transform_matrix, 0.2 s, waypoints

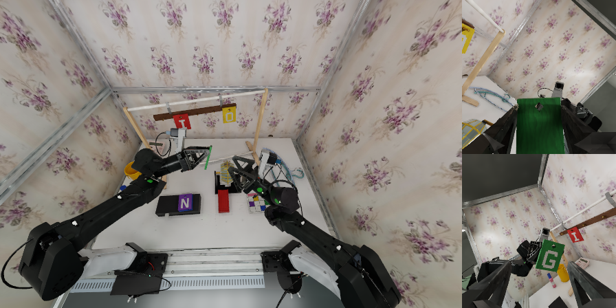R 237 -77 390, 42 77 49, 87 -18 -46, 83. L 296 18 389, 28 -94 20, -76 -9 64, 64. Camera -56 -60 791, 64 -2 -77, -2 -100 1
right matrix: 0.264 0.869 0.418 0.237 -0.618 -0.180 0.765 -0.077 0.740 -0.460 0.490 0.390; gripper: 0.083
left matrix: 0.585 -0.762 0.279 0.296 0.331 -0.090 -0.939 0.018 0.741 0.641 0.200 0.389; gripper: 0.064

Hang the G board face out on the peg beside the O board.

right matrix: 0.272 0.848 0.456 0.245 -0.687 -0.161 0.709 -0.071 0.674 -0.506 0.539 0.403; gripper: 0.084
left matrix: 0.526 -0.835 0.162 0.282 0.377 0.057 -0.924 0.013 0.763 0.547 0.345 0.435; gripper: 0.053
